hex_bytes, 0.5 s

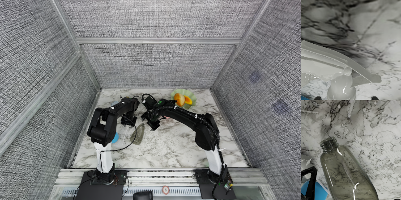R -21 695 347, -37 93 -4, 70 25 -67, 82. L -166 758 370, -19 97 -15, 97 17 -15, 47. Camera 796, 0 77 64, 100 0 0

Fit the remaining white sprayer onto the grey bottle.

8008008008088007FE20D7D97F887B7FE7D18087FF
